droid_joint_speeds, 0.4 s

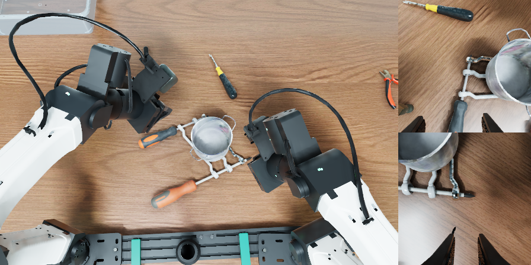R joints 25 52 34 -50 -3 -7, 179 -159 104, 33 21 -92, 53 -85 0, 20. L joints -26 81 53 -30 20 20, 294 58 149, 34 -52 -78, -77 -63 9, 42. Camera -19 -32 841, 34 1 -94, -1 -100 -2

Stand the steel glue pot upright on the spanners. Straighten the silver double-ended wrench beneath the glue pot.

[0.00, 0.00, 0.00, 0.00, 0.00, 0.00, 0.79, 0.18, -0.07, -0.02, -0.11, 0.09, 0.17, 0.58]
